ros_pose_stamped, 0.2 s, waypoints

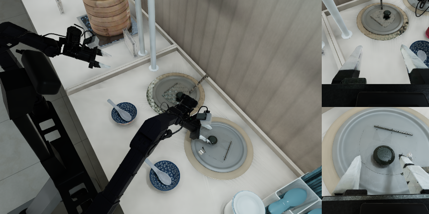R 553 -307 41, 53 -67 -52, -77 -63 4, 62. L 359 192 207, 74 -52 -42, -58 -82 0, 63. Camera 113 -559 920, 33 47 -82, 81 -59 -1
right_pose: {position: {x: 0.5529, y: -0.3066, z: 0.0406}, orientation: {x: 0.792, y: -0.365, z: 0.435, w: 0.224}}
right_gripper: {position: 0.0621}
left_pose: {position: {x: 0.3586, y: 0.1921, z: 0.2070}, orientation: {x: 0.803, y: -0.256, z: 0.514, w: 0.163}}
left_gripper: {position: 0.0627}

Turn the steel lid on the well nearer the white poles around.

right_pose: {position: {x: 0.5530, y: -0.2836, z: 0.0684}, orientation: {x: 0.811, y: -0.313, z: 0.462, w: 0.177}}
right_gripper: {position: 0.0635}
left_pose: {position: {x: 0.3586, y: 0.1921, z: 0.2068}, orientation: {x: 0.803, y: -0.256, z: 0.513, w: 0.163}}
left_gripper: {position: 0.0629}
